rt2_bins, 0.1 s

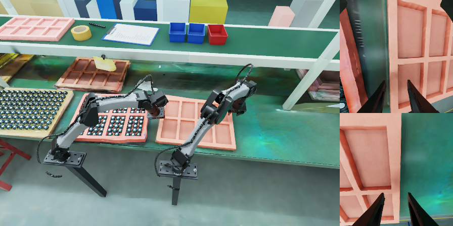R 353 -619 83, 9 -3 -100, -3 -100 3, 46. L 288 -179 78, 33 -24 -92, -1 -97 25, 46. Camera -357 -301 928, 62 6 -78, 10 -99 0

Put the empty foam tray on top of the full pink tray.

0 128 128 126 128 129 128 128 128 128 126 129 128 128 127
